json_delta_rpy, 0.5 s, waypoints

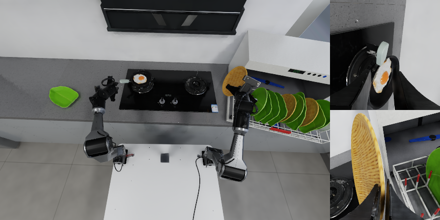R 279 -394 287, 80 -38 -46, -49 -86 -14, 5. L 384 322 163, 82 -8 -57, 56 -4 82, 27. Camera -177 6 865, 48 0 -88, 1 -100 1

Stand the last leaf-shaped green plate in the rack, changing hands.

{"right": {"position": {"x": -48.2, "y": -95.9, "z": 9.5}, "rotation": {"roll": -24.9, "pitch": 7.8, "yaw": -9.8}, "grip": 0.00}, "left": {"position": {"x": -7.5, "y": 115.5, "z": -35.4}, "rotation": {"roll": 0.4, "pitch": 5.6, "yaw": 15.9}, "grip": 0.26}}
